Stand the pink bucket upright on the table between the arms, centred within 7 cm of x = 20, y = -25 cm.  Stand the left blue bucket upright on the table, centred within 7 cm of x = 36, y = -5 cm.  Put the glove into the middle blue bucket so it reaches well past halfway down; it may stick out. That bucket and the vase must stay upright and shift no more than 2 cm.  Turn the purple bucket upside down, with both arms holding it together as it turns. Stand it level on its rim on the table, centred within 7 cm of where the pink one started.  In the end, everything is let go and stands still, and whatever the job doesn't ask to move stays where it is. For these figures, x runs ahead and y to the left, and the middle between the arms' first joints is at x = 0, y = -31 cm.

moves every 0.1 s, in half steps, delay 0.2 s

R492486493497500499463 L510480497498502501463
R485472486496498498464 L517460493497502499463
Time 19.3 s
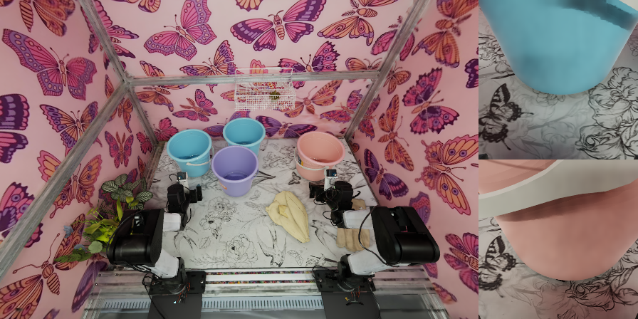C550 R591697378496546589600502503092 L439695379496544590600501505092

R473448481494496497481 L531426489495504498481
R468430479491496496500 L536398491493506499500
R465426483485496494500 L541388488487506501500
R466432480477496492500 L541398479478508501500
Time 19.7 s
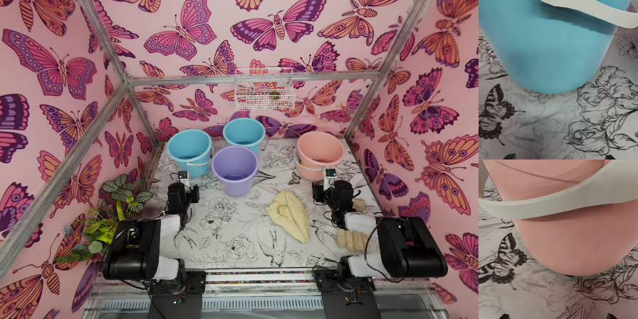C550 R587691375494547588600501507056 L444686378500545590600500500055

R467440482469496490500 L555414471466510505500
R467444482464496488500 L565420468460512507500
R467440494459494484500 L595434476456514511500
R465436504458492482500 L613446484456516516500
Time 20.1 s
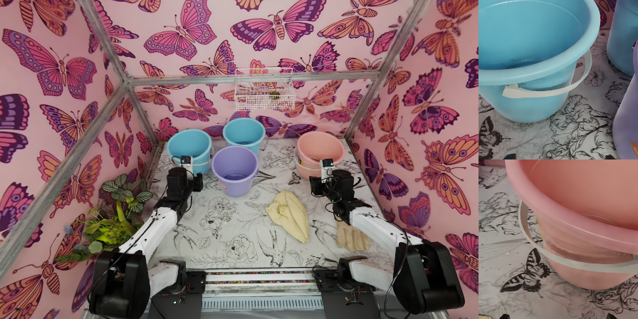C550 R580676375491554584599498512056 L455665378507549587600501492055

R467444530453488478500 L627482497455516521500
R468458548449486476500 L629508505455514526500
R473480566448484474500 L628520510460510527500
R479494572450482473500 L627514518469510527500
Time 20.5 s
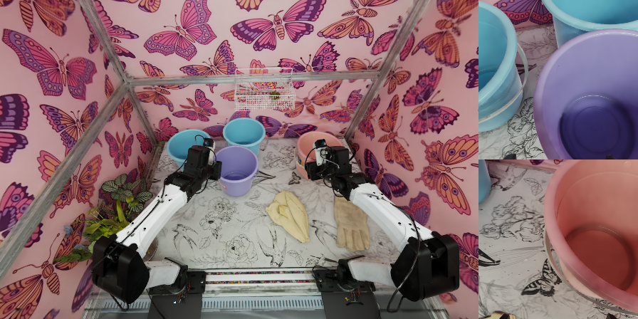C550 R573662384491567574598494518056 L480656380516564575597505476055

R483508576456482475500 L627508522478508526500
R486516577459482477500 L627504525482508524500
R489524561467484482500 L609504521487504521500
R493526548473488485500 L589506516489502520500
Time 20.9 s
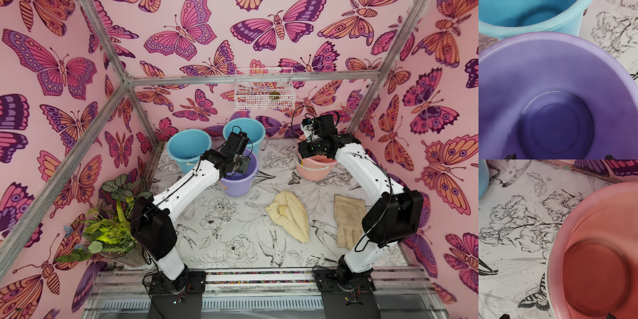C550 R569659401493580560596488527056 L506658386515575564593512464055

R499522514480492489500 L539508503491496517500
R502514496487494494500 L503504498495494512500
R506508485491496496500 L480502493496492509500
R504502491495496496500 L478496498499492507500
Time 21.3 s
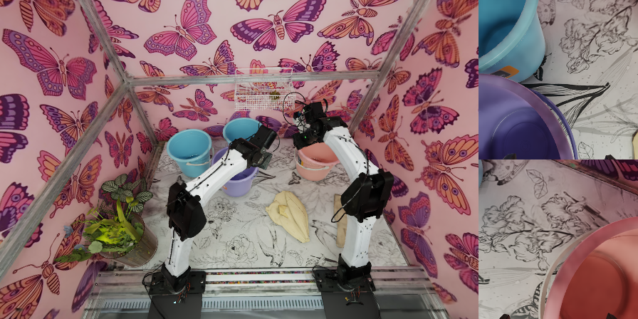C550 R568662408495585552594486532056 L521659387514578561590516460055

R501500493 L482494501500494504500
R500498496 L486492503502494503500
L486492503502494503500
R501498497 L486492503502494503500
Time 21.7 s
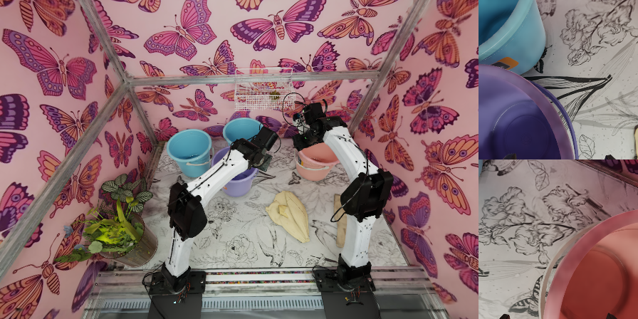C550 R568662407495586551593486533056 L520660387512579560590517460055

L486492503502494503500
L489490504502494503500
L489490504502494503500
L490490503
L493494504
R502496499 L493494504
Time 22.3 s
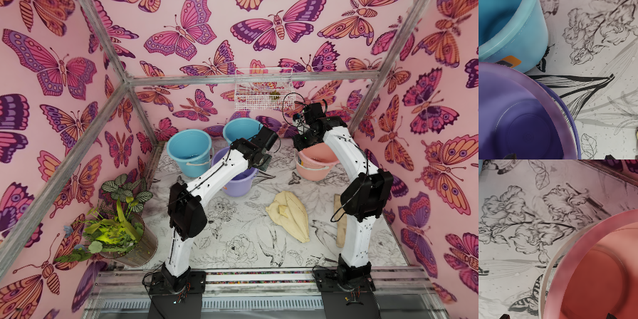C550 R568662407495586550593486534056 L519659387511579560590517461055

R501496502 L493494504
L493494504
L493494504
L493494504
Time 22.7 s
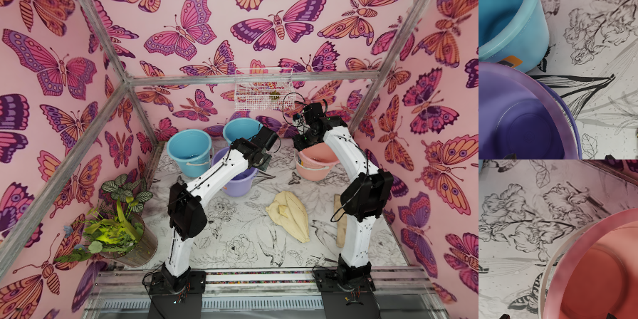C550 R568662407495587550593485534056 L519659387510579560590518461055

L493494504
L493494504
L496494505
L498494504
L498498504
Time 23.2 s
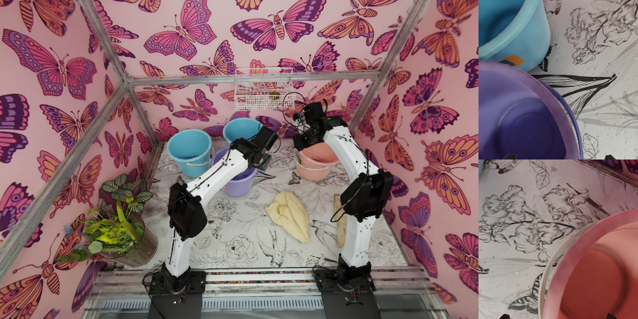C550 R568662407495586550593485534056 L519659387510579560591518462055

L497504502
L498504501
L498504501
L487522510
L473538518
R506528499 L475568517
R511554496 L485578511
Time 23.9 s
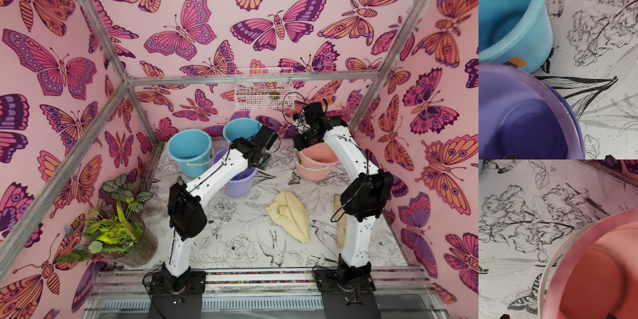C550 R568662407495586550593485534056 L517661388508579560591519463055

R510578494 L503558505507506492500
R510568497 L510542506508506491500
R508528509515502506500 L515512510512506489500
R504502516520502507500 L515498510511506487500
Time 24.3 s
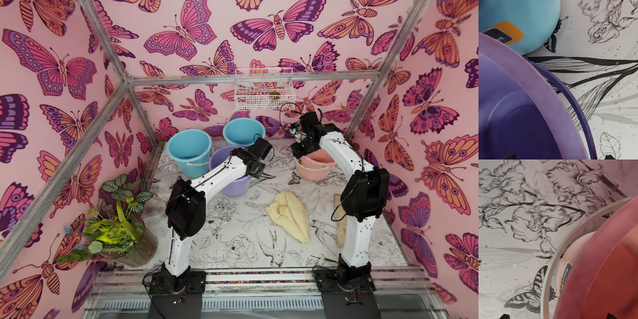C550 R569679404497591542592486536056 L513679388503582557591521464055

R503480517522500506500 L509508504507504492500
R501478511517500506500 L505516502503504494500
R500476504512500505500 L503514498
R501474502509500504500 L502512495
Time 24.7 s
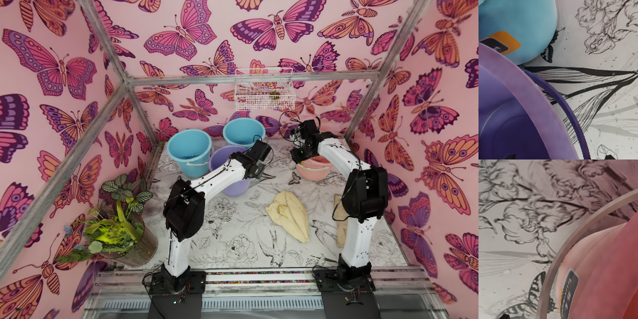C550 R570683406497589546593485535056 L515677390508578562592519465055

R502476496506500503494 L501514493496504500494
R502476496506500503494 L499514494496504500494
R502476496506500503487 L498514492496504500487
R502476496506500503487 L498514492496504500487
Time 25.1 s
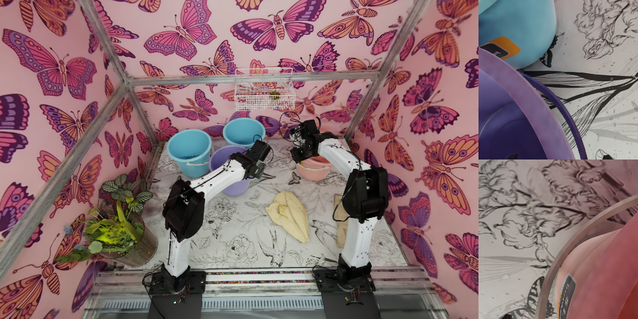C550 R570683407497588547593485534051 L515677390509578562592518465050

R502478496506500503487 L500514491496504500487
R502480495505500504487 L498514492497504502487
R500486496504500502487 L498514492497504502487
R499490498502500503487 L498514492496504500487
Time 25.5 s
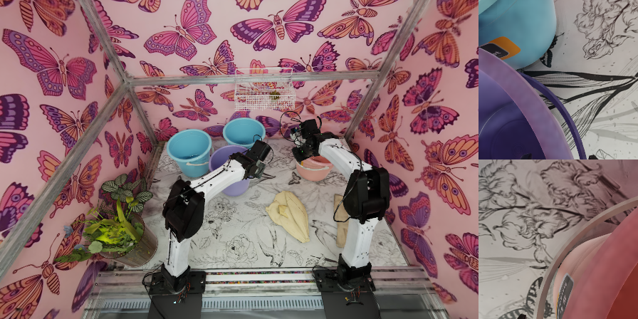C550 R570681407497587549593484534031 L515677390509578562592518465030

R501492497502500503487 L498514492496504500487
R500492496502500503488 L498514492496504500488
R498492497502500503491 L498514492497504502490
R498492497502500503494 L498516492495504503491
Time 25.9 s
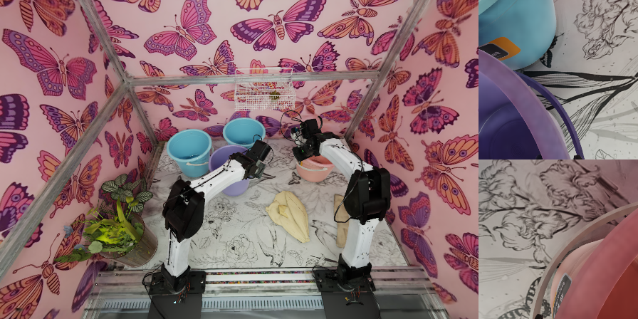C550 R570681407497587549593484534017 L515676390509577563592518465015

R498492497502500503494 L497518490495504503491
R498492497502500503504 L497518490494504501495
R498492497 L497518490494504501495
R498470497 L505508472494504501495
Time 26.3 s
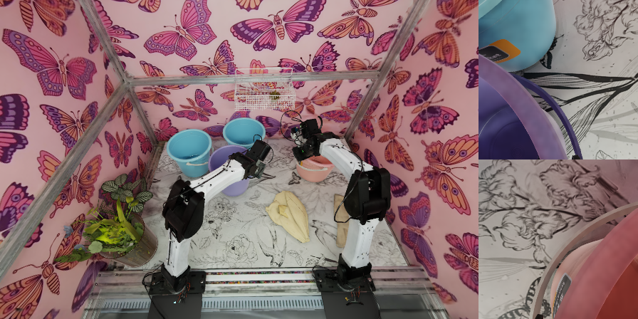C550 R570681407497587549593484534016 L515676390509577563592518464014

R498446497 L511498455494506501504
R495412480501498502500 L504480431494512501500
R492382465504496500500 L491462411494514501500
R480392417504488500500 L485430409496532500500
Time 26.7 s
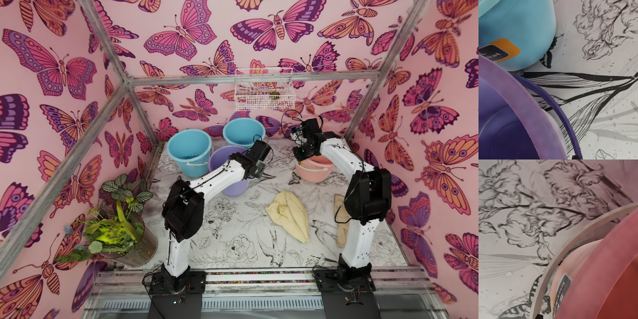C550 R569677405494588548593487535016 L515676388509578562591519463014

R471412372503480498500 L483400425499548498500
R455448339501470497500 L483390441502564496500
R444478332498464497500 L478398446505574497500
R438498342498462497500 L473422444504580500500
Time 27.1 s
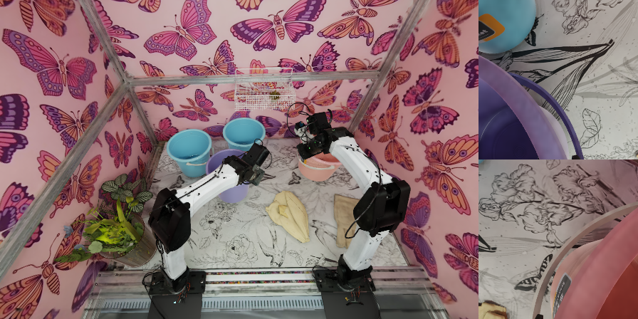C550 R567662389491586550590486540016 L514666376520580557583517447014

R438504349500460496500 L473440440503586501500
R432502355500458496500 L472454438503590501500
R428498357502456496500 L471458441502592499500
R421498361501454497500 L467460445502592496500
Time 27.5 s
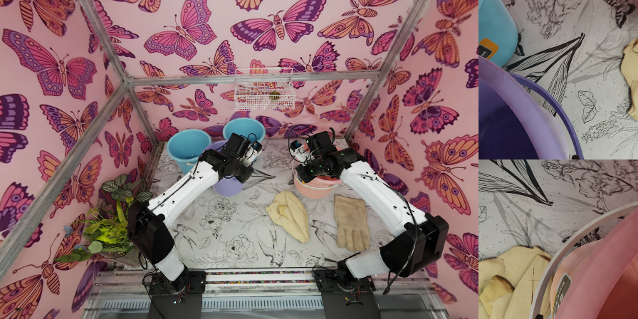C550 R557662361480586546580487559016 L506657370537580546561516423014

R419502362500456496500 L467456445505594493500
R412504368500456496500 L464448445507594489500
R407508373499458494500 L464450440509594488500
R401508386501460493500 L463464447507584489500
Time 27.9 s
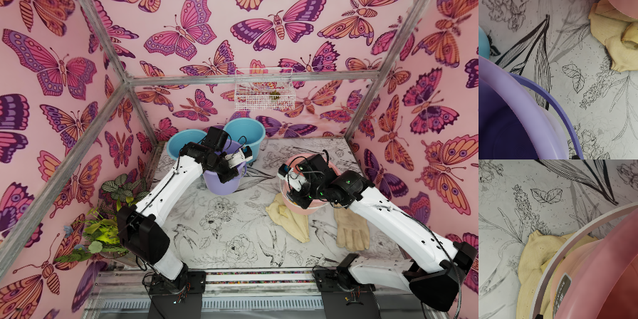C550 R542660336466585539559487580016 L496654365550582527530514405014

R395508396502462495500 L465480455503572489500
R383506415503464494500 L476486465501556490500
R366500429504466495500 L486484471500544488500
R356502444507470501500 L501480474502532487500
